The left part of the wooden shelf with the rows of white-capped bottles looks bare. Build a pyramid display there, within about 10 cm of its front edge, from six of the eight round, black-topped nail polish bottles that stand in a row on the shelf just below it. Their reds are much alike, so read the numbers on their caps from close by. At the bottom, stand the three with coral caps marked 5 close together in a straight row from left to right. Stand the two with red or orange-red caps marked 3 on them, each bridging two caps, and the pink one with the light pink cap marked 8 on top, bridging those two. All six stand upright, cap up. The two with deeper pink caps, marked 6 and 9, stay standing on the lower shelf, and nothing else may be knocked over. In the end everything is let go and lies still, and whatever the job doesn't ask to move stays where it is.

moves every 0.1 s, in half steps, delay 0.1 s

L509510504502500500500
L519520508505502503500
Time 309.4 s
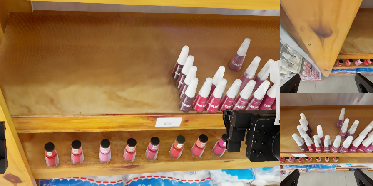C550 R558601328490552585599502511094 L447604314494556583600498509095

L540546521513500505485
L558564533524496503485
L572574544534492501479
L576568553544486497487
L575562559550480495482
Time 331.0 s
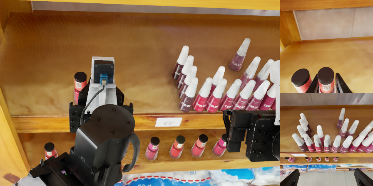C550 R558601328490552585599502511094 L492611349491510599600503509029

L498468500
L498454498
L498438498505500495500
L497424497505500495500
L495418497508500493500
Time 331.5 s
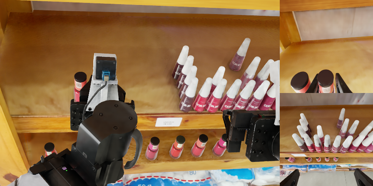C550 R558601328490552585599502511094 L492609349491511599599505509029

L493418486508500493500
L494426478506500493500
L494442460505500495505
L500452443505500495505
L502470415506498493507
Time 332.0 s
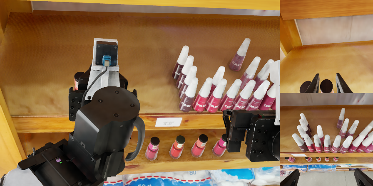C550 R558601328490552585599502511094 L493601347492510599600504507031

L498490395505494495500
L509536412503492495500
L524570438503488495500
L537598473504486493500
L550612495506488491500
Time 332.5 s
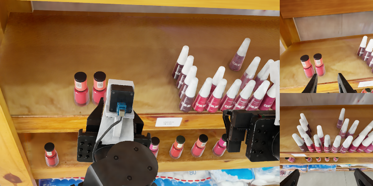C550 R558601328490552585599502511094 L501610330495511599600508504036

L556612504507488487500
L558602504510490482500
L563590503513490478500
L565586504513492476500
L580574507514492474505
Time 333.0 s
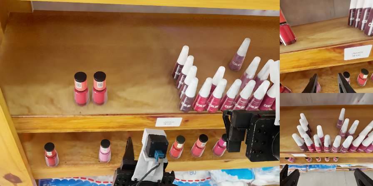C550 R558601328490552585599502511094 L514637331494513599599513505036

L596558511514492472505
L616536511514492474500
L623526510511492478500
L627518509508490481500
L625520509505490487500
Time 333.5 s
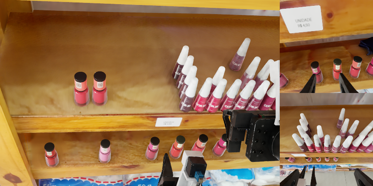C550 R558601328490552585599502511094 L538652334495509599600506505040

L597538525501490494500
L567558541500492500500
L524560542499492504500
L497550540499492504500
L485524530500492502500
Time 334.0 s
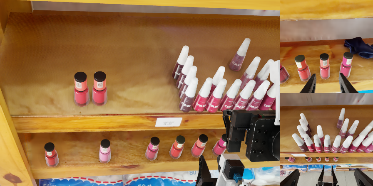C550 R558601328490552585599502511094 L557661339494508600600502506040

L493500521
L500492510
L501496504
hold
hold
